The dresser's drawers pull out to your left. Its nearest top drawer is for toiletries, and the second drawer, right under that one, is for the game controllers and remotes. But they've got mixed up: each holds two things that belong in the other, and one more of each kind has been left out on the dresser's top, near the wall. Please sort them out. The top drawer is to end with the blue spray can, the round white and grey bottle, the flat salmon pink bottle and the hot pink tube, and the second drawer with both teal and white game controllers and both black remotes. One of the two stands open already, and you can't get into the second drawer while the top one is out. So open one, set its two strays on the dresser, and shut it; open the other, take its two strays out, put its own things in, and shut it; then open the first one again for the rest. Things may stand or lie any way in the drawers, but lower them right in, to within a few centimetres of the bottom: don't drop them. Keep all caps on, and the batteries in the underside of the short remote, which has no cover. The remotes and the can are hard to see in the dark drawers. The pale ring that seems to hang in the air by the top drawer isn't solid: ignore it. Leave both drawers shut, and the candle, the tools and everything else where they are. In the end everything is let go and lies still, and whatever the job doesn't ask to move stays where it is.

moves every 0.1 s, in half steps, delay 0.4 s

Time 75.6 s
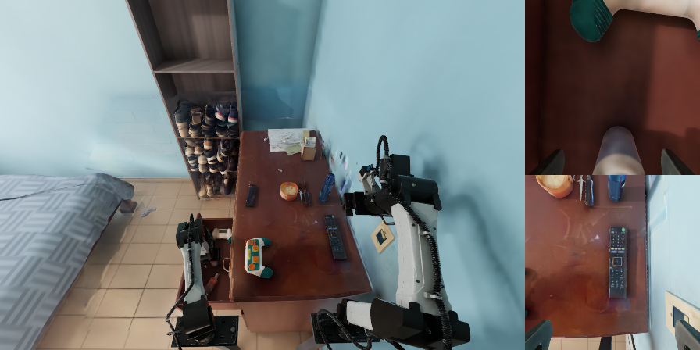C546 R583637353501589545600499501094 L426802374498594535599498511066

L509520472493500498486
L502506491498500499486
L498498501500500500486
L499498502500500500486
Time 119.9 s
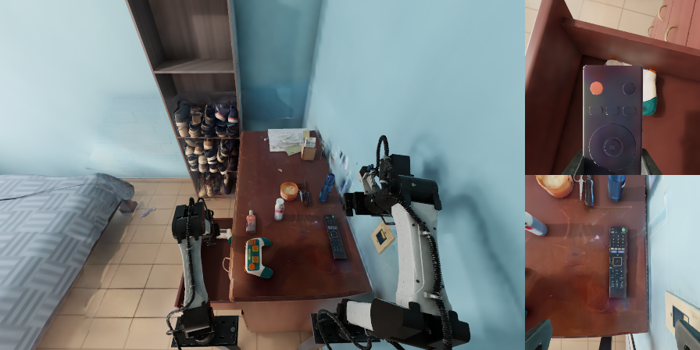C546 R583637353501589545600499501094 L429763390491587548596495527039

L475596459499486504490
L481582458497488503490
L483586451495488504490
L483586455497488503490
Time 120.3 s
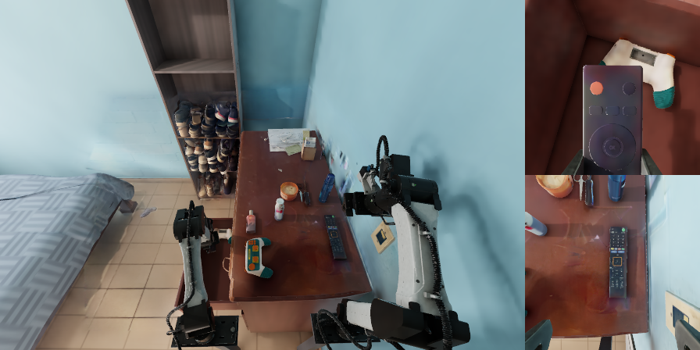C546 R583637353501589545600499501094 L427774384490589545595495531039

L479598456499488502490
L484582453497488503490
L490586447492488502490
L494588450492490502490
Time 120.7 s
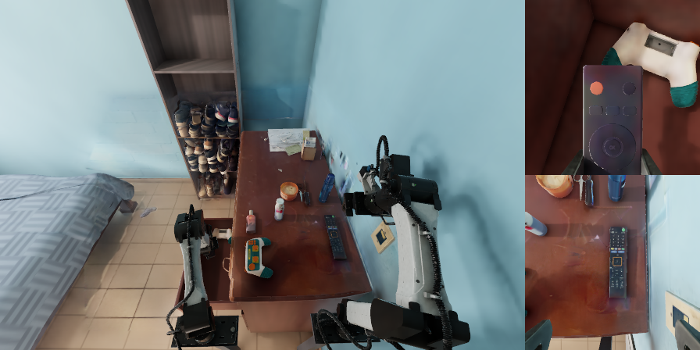C546 R583637353501589545600499501094 L424785381488589545594495534039

L493596454494488502490
L494584445492488500490
L500578444489490499490
L504570451490494501490
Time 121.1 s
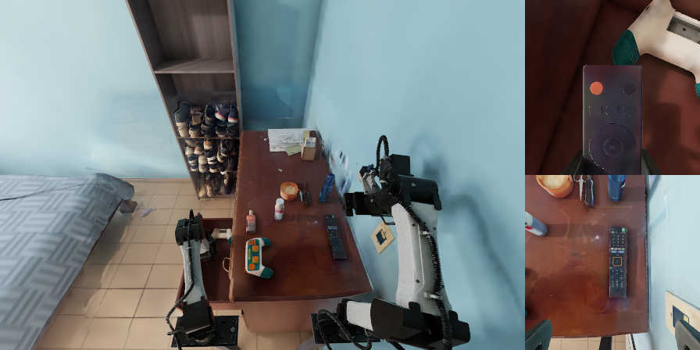C546 R583637353501589545600499501094 L422795378487589543593496536039

L507566458492496500490
L508566450489496499490
L513564444487496498490
L513560444485496498490
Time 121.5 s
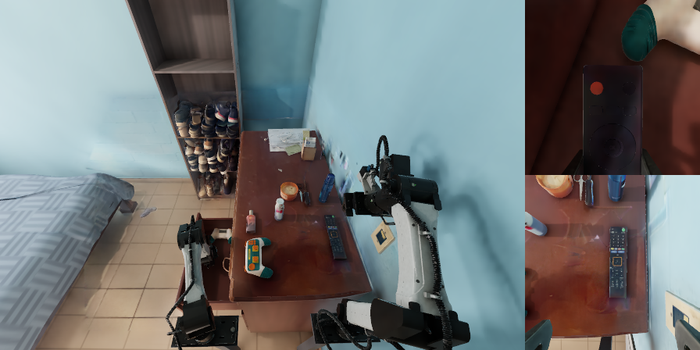C546 R583637353501589545600499501094 L421804377487589543592495538039

L515558444485496498490
L514556442485496498490
L515558439485498498490
L517560437485498498490
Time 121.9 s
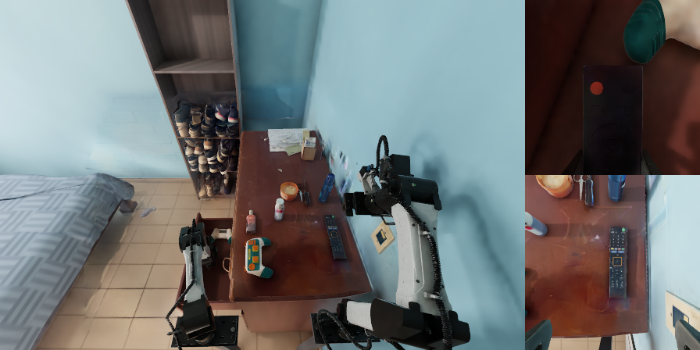C546 R583637353501589545600499501094 L420808377487589543592495538039

L517554437485498498490
L515546439485498498490
L514540442485498498490
L515538444485498498490
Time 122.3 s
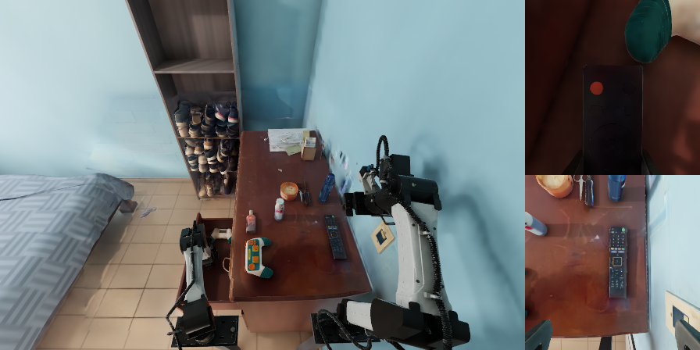C546 R583637353501589545600499501094 L420811377487589543592495538039

L515538444487498498490
L513538446487496498490
L512534450487498500490
L509524460489498499490
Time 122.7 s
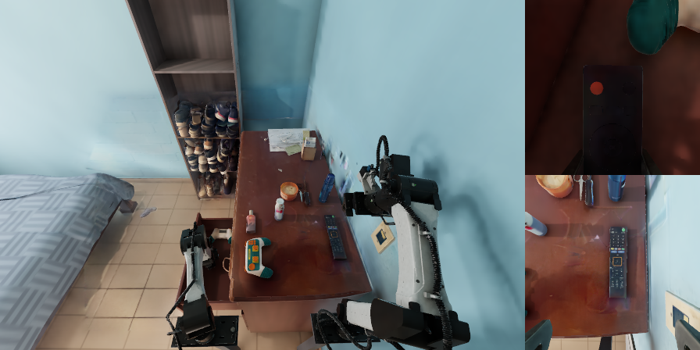C546 R583637353501589545600499501094 L421812376487590542592495538039

L502510479494498502490
L500502492
hold
hold
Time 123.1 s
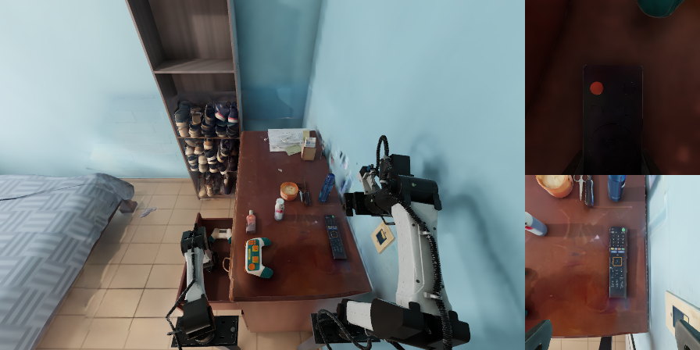C546 R583637353501589545600499501094 L422817371488592538592496539039

hold
hold
hold
L501498504
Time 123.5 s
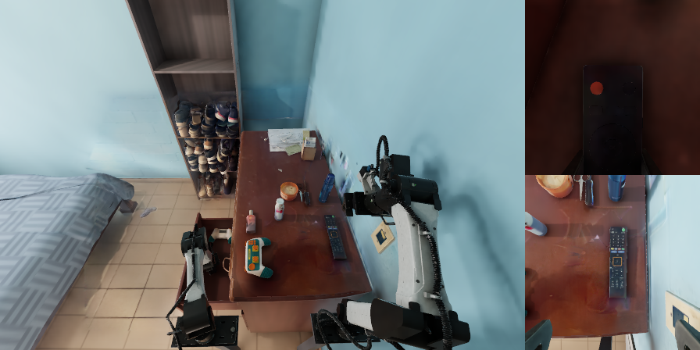C546 R583637353501589545600499501094 L422817369487592536592498539039

L501498504
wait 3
L499506502
L501514502
L501514502500500500536
L499510504502500499536
L497502509502500499522
L495500512
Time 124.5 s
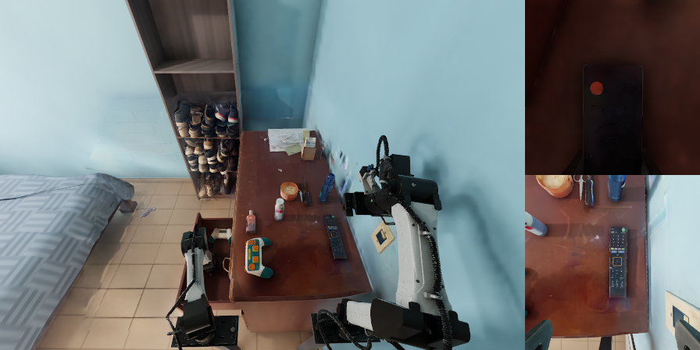C546 R583637353501589545600499501094 L422818368487592536592498540045

L497500511
L499500511
R507510523503506497480 L496480516507500502500
R512520547507512494480 L495462520513500502500
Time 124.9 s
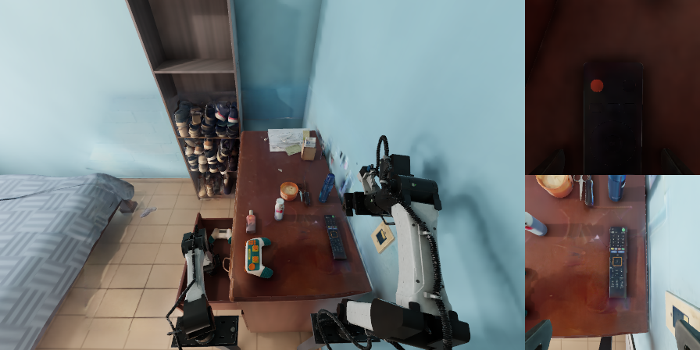C546 R583637353501589545600499501094 L422819368487593535592498540074

R505548553498512492490 L501434512511502503500
R497572553488510493500 L502406514509504502500
R493586548479508494500 L498378536513506502500
R498566536484506494500 L487388562520504505500
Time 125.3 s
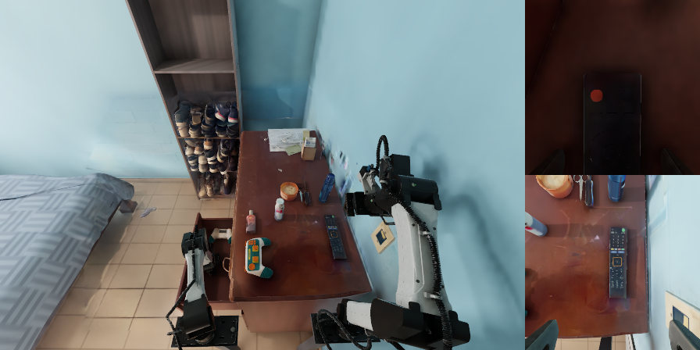C546 R583638354501589546600498500075 L422818368486592537592498540074

R501560531482506495500 L493392554518506503521
R502560529480506495500 L505398530511508501521
R498574530472504496500 L517392508504512499511
R499562523476502497500 L515410514504512499500
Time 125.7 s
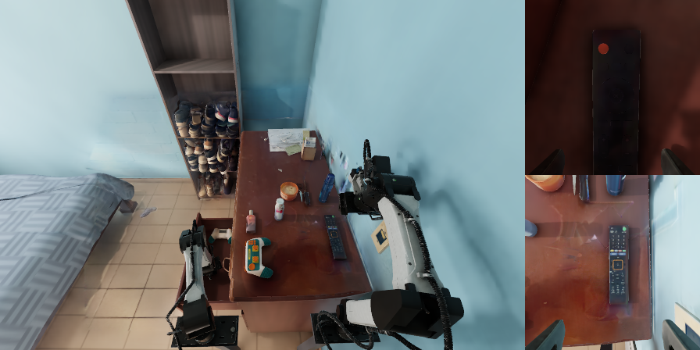C546 R581650360504593537600496500075 L424808363487593535592498540074

R504562520476502497500 L517412516501512498500
R509562518476502497500 L524410503497514497500
R512572519472500496500 L534404482489514493500
R511560517476500497500 L530424487491514492500
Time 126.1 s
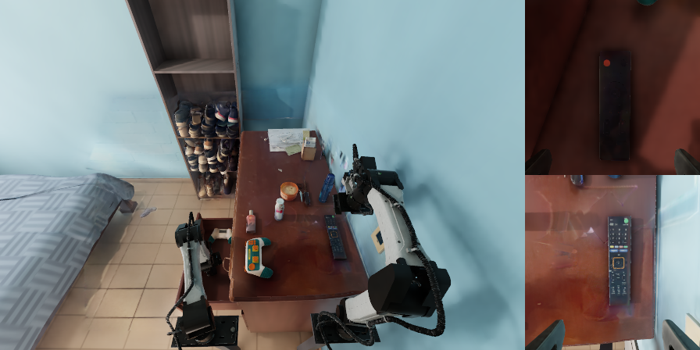C546 R581661364504597525600496500075 L425796361487593534592498540094

R518560518482498495500 L528424490492514494500
R522560518486496496500 L529418485492514494500
R527574521484494496500 L535402477491516492500
R525568514484496496500 L528418490494514493500
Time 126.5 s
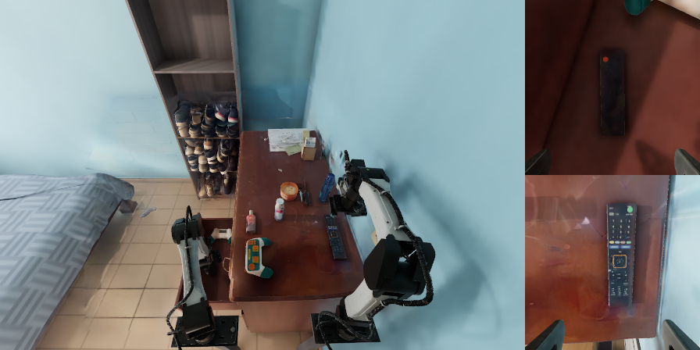C546 R581672366504599511600496500075 L427785359489594532592498538094

R521574494479498498500 L527418492496514495500
R515576475475502501500 L532418482492516494500
R514586463471502502500 L538408468488516493500
R513574465473502502500 L531424478491516492500
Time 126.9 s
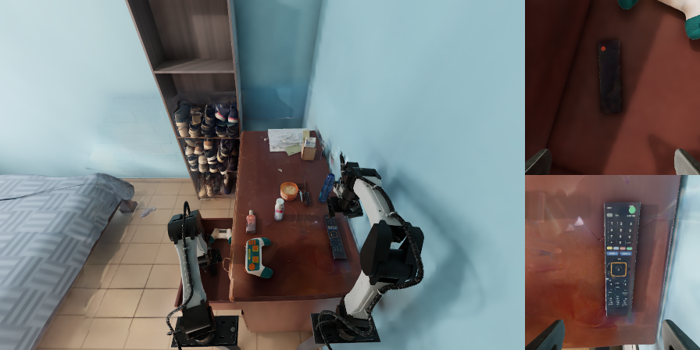C546 R583682370504600505600496502075 L429772357491595530593498536094

R509550474482502501500 L532422480491516492500
R506526486489500499500 L535422469489516491500
R507516488492500500500 L539412457485516492500
R506514486492500500500 L536426466489514493500
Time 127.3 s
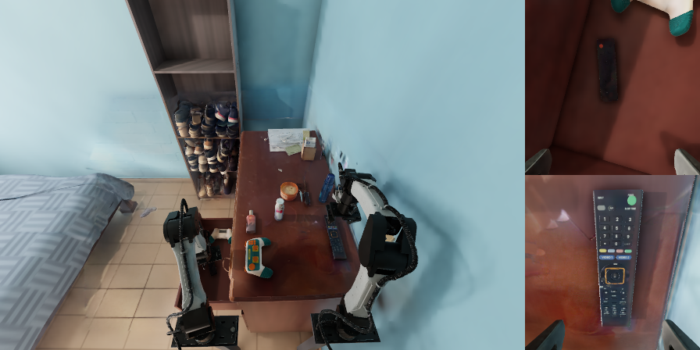C546 R584691366503600496600497501075 L431762355493596528594498533094

R506514486490500501500 L537426468489514493500
R506514484489500499500 L539428457485516492500
R506514484489500499500 L542416450483516491500
R502512485492500500500 L536430460487516491500
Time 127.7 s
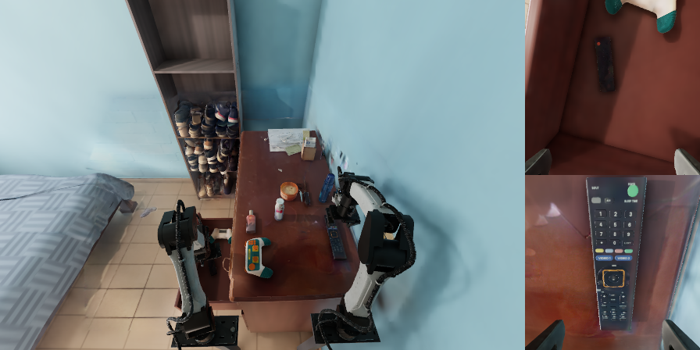C546 R584693367503600495600498501075 L434750353494596526595498530094

R502508487494500500500 L538430458487514491500
R502502491 L542430450485516492500
R500500494 L547416449483516492500
R501500496 L539430457488514493500
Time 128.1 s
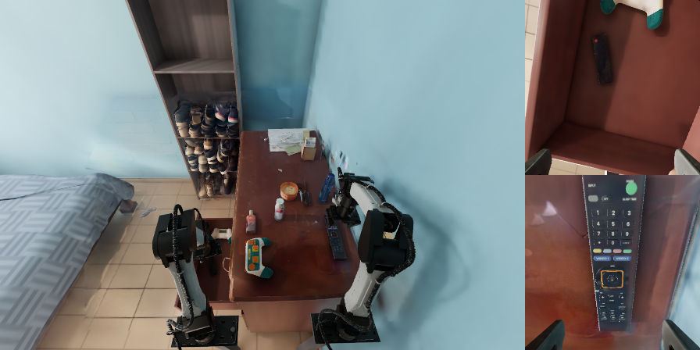C546 R585695366502600493600498501075 L436737351496597524596497527094

R501498496 L539430455488512493500
R501498496 L539428455486510494500
L542410458488508495500
L533420471493506496500
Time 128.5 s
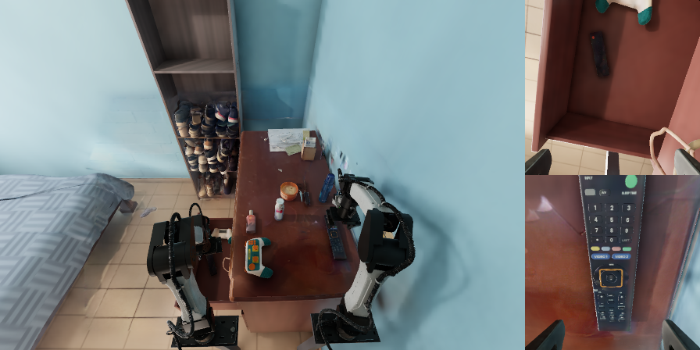C546 R585695365502600492600498501075 L440727348497598522597497523094

L531420472493502498500
L535422465489500499500
L541410461490500501500
L530422468492500500500
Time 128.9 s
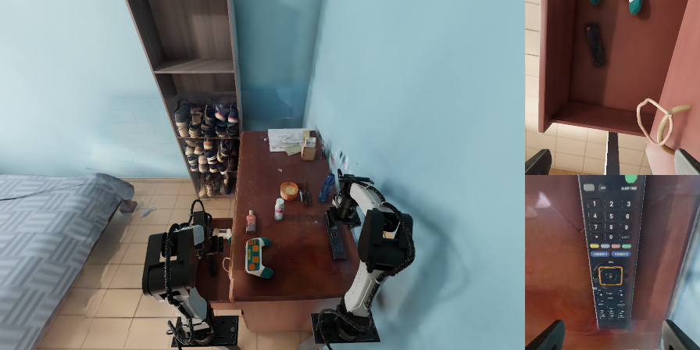C546 R585695364502600491600498501075 L444716344499598518598497519094

L533426463492500502500
L540430459490500503500
L554420457492502502500
L540430465
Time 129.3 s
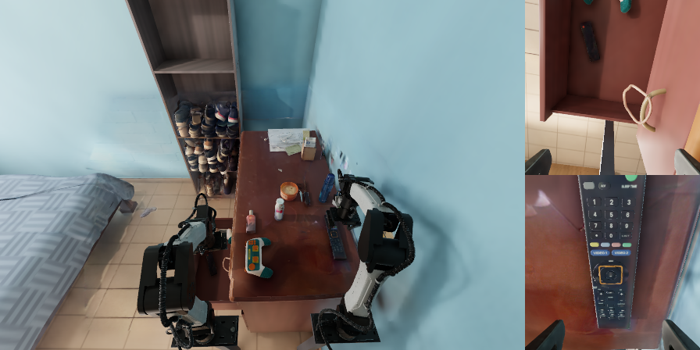C546 R585695364502600491600498501075 L450706343500599517598497518094

L540434465
L547438461495496504500
L560430462
L545438468
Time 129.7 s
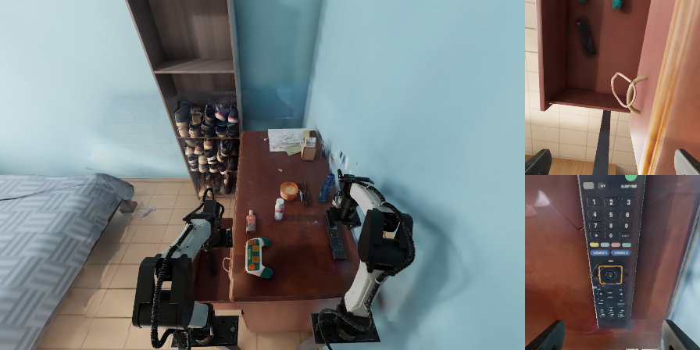C546 R585695364502600491600498501075 L457697341500599516599497515094

L545446470501496502500
L554456470501498502500
L571454471502500501500
L551458476
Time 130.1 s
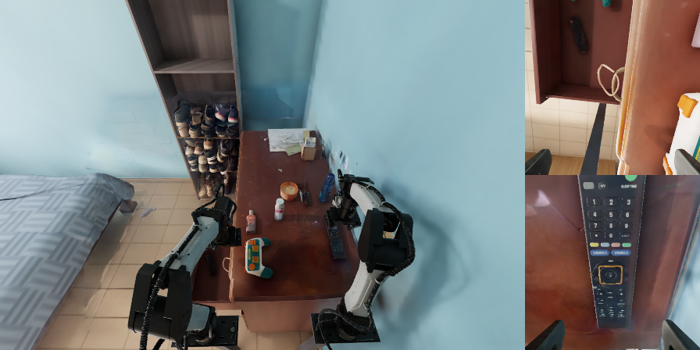C546 R585695364502600491600498501075 L467690339500599515599498514094

L550476485504498501500
L549492490504498499500
L558500493506502498500
L556500500508502498500
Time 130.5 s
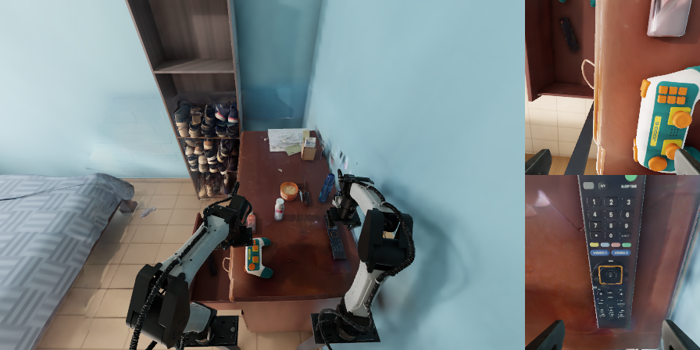C546 R585695364502600491600498501075 L478685337502599516599497511094

L535494506508500498500
L522500504506500498500
L512506499502502501500
L513512494
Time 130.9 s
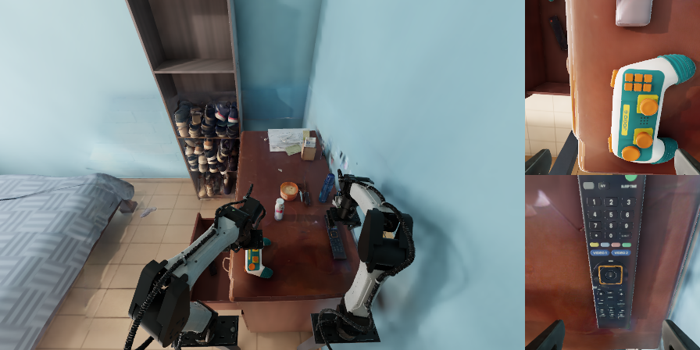C546 R585695364502600491600498501075 L487686334502599516600496509094

L509516489499506502500
L504518486497504505500
L502520485495504506500
L501522483495504506500
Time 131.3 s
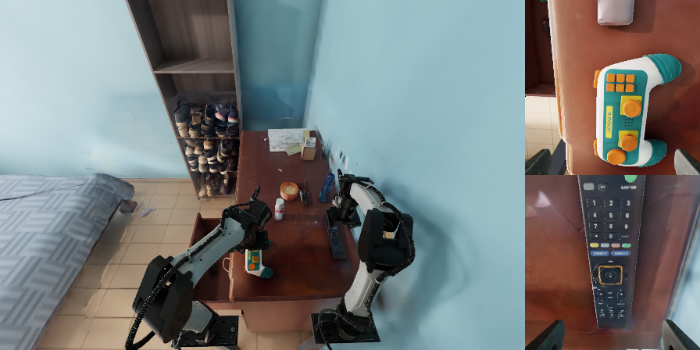C546 R585695364502600491600498501075 L491688335503599517600495508094

L499522484495504506500
L499518482497504505500
L498512486
L496508487
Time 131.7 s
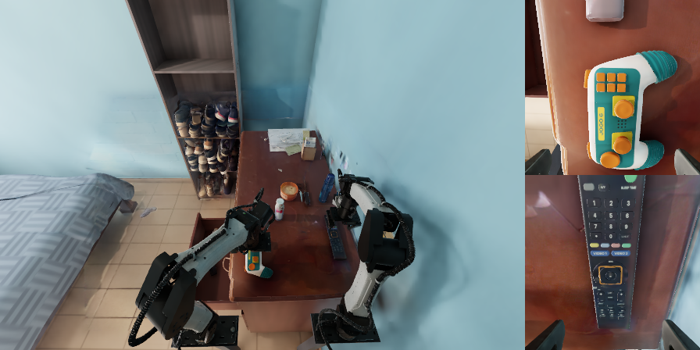C546 R585695364502600491600498501075 L492690334503599516600496506094

L493506490
L493506490
L492506488
L492506488
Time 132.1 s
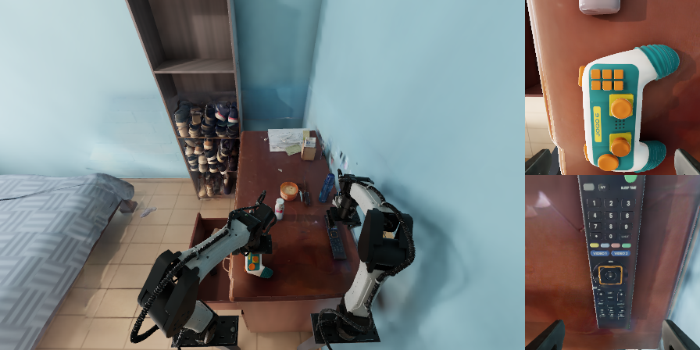C546 R585695364502600491600498501075 L493691333503599515600497505094

L493504490
L494500495
L497496497
L497496497
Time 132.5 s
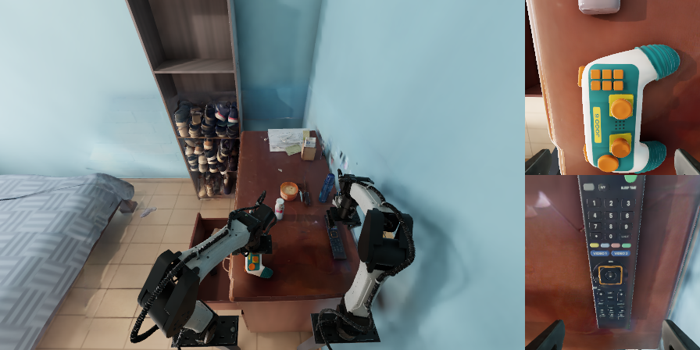C546 R585695364502600491600498501075 L492692333502599514600497505094

L499496498
L499496498
L500494500
L500494500
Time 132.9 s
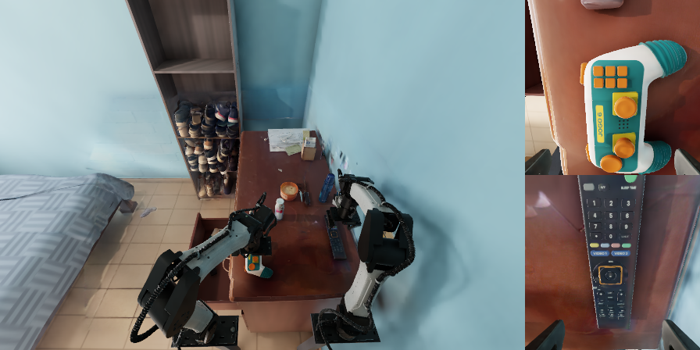C546 R585695364502600491600498501075 L492692332501599514600499505094

L500496500
hold
hold
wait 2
R501508516506498498500 L511504516505500494500
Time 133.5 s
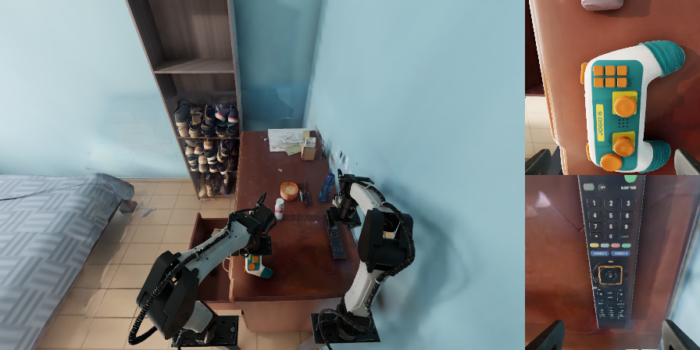C546 R585695364502600491600498501075 L492692332501599515600498505094

R503516532514498498500 L521506529512500490500
R504544536516498497500 L524536532514502490500
R506572536516498497500 L524564532512502490500
R504570520510498499500 L520558525508502493500
R500580500500498500500 L511564516501502498500
R499576490496500501500 L506566507496502501500
R498568486 L500564500493502504500
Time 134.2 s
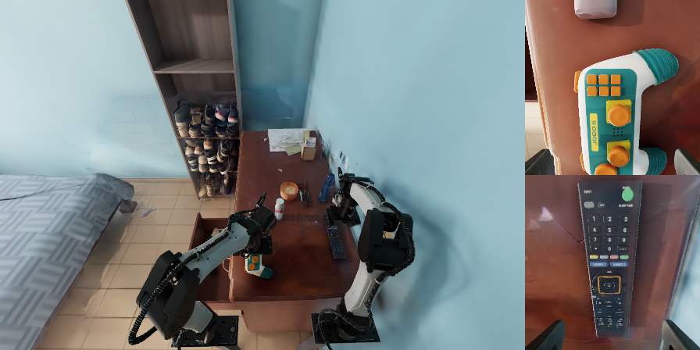C546 R585697368503600497600497501075 L493696334504598519600495504094

R498558480492500500500 L496556495491502505500
R498548480494500500500 L496544495493502504500
R498536486496500499493 L499530496494502502493
R499528488496500501493 L499524498494502502493
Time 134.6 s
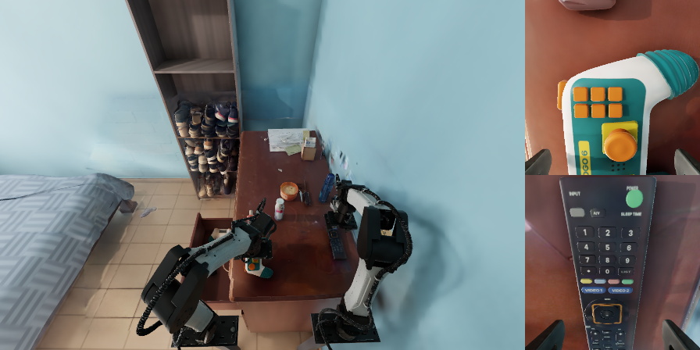C546 R585708366503600494600497502075 L493706334503599517600497505094

R500522492498500501486 L502518501496502501486
R498520494498500501486 L502516501496502501486
R498520492498500501486 L502516501496502501486
R498520492498500501486 L502516499496502501486
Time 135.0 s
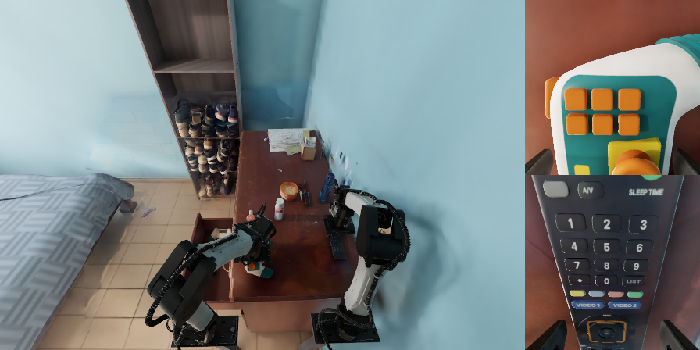C546 R585711364502600492600498502066 L492708333502599516600497505085

R498516492498500501486 L500512500496502501486
R498514494498500501486 L500508500498502501486
R498514494498500501493 L497506497497500503486
R498514494498500501493 L497506497497500503493
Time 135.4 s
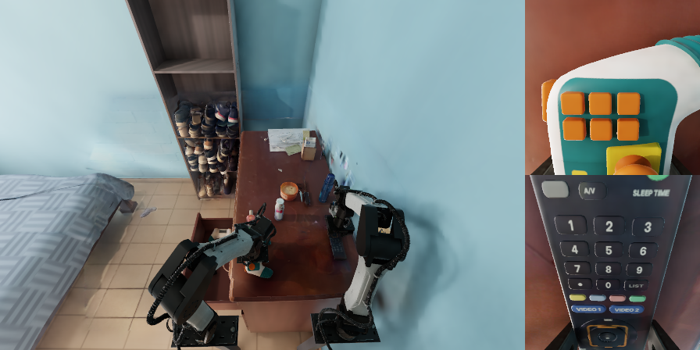C546 R585712364502600492600498502050 L493710333502599515600497504064

R498514494498500501493 L497506497497500503493
R498502494 L497494497496500501493
R498490494 L498482499
R498468494 L500458500
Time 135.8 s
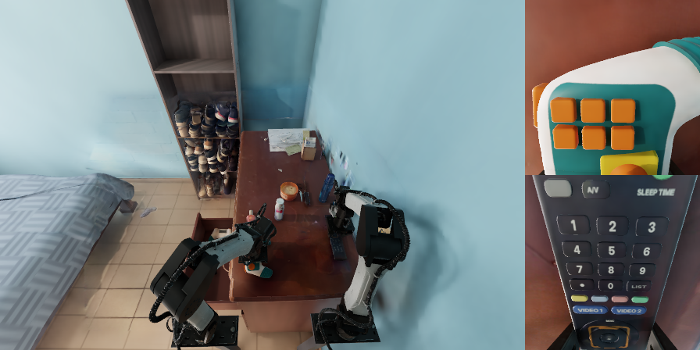C546 R585712364502600492600498502050 L493710333502599515600497504063

R498446494 L500436500
R498446494 L502438501
R499452496 L506446507
R498462494 L506458507507502496490
R498466494 L507460508507502494490
